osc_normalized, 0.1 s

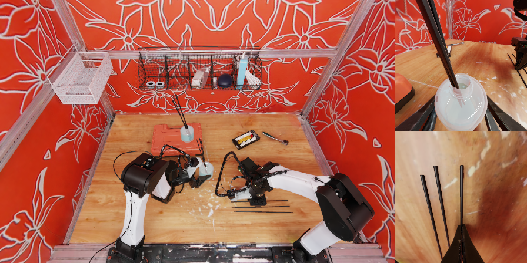R 210 -163 13, 2 -1 -100, 100 3 2, 2. L 345 35 40, 41 -90 -18, -91 -41 0, 68. Camera -130 69 877, 65 0 -76, 0 -100 0

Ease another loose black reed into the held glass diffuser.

[0.002, 0.000, 0.047, -0.022, -0.008, -0.002, 1.00, 0.000, 0.000, 0.000, 0.000, 0.000, 0.000, -0.28]
